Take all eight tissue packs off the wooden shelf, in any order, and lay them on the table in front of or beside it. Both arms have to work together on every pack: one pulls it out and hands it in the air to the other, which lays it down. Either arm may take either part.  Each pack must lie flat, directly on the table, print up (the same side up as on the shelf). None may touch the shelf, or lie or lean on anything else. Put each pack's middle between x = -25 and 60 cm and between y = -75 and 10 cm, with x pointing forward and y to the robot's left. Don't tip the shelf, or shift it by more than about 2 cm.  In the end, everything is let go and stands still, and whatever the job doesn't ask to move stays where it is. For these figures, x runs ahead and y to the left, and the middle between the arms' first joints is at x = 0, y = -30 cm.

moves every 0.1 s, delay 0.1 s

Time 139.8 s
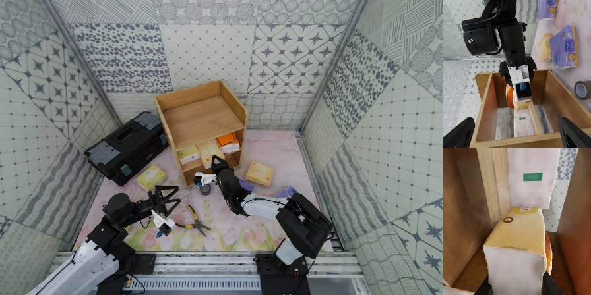C552 R494674368467517593494402516038 L461665322586512550489599495090

R522476455 L499497501
R521480444502496501490 L499498500
R520486442502494501490 L499498500
R502492445503483501490 L499498501
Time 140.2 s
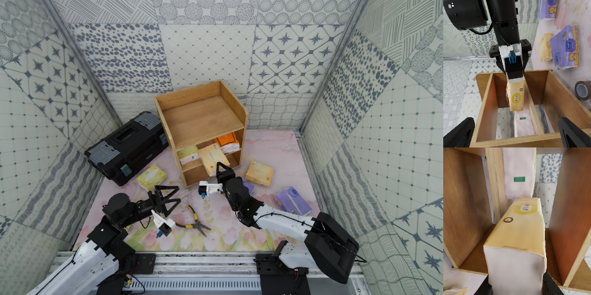C552 R499669356464516592494401515038 L461664322586512550490599495090

R485495449503473501490 L499498501
R467494452504463501490 L499498501
R455492450505455501490 L499499501
R458489455505459502490 L499498501
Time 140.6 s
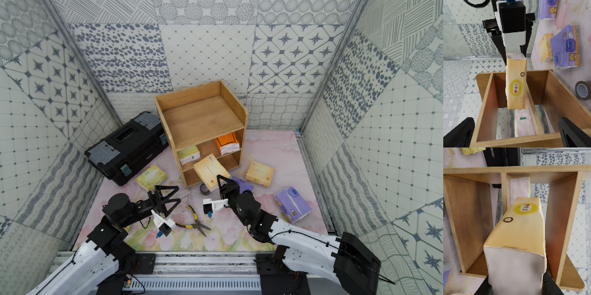C552 R497669338443514581493401512038 L461664322586511550490599495090

R464487461505465503490 L499499500
R478484473505476504490 L499499500
R487484483505485504490
R493485491505491504490
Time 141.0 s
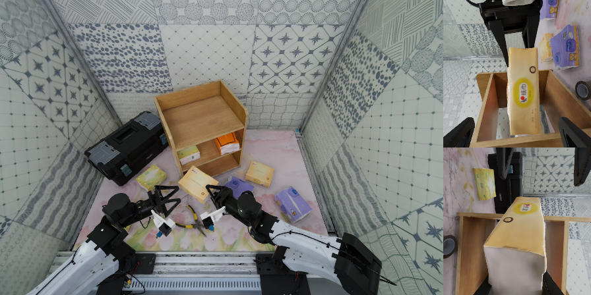C552 R488669329421514560490401510038 L461664322586511550490599495090

R496485494504495504490
R497486496504496504490
R498487497504497503490
R499487498504498503490
